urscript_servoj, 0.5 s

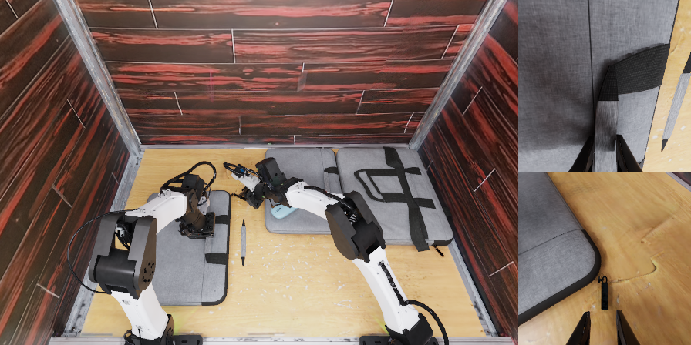R joints 37 142 109 -11 -18 -17, 475 114 45, 36 66 -66, 88 -48 0, 26. L joints -9 101 63 -44 12 -12, 316 223 46, 7 -22 -97, 2 -97 22, 18. Camera -124 50 905, 63 1 -78, 1 -100 -1
servoj([0.6498, 2.4801, 1.8971, -0.1839, -0.3160, -0.2934]) # right
rq_move(186) # right
servoj([-0.1604, 1.7657, 1.0913, -0.7718, 0.2050, -0.2009]) # left
rq_move(206) # left

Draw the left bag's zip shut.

servoj([0.6630, 2.5939, 2.0220, -0.2051, -0.2877, -0.2725]) # right
rq_move(188) # right
servoj([-0.1565, 1.7743, 1.0928, -0.7629, 0.2060, -0.2177]) # left
rq_move(255) # left
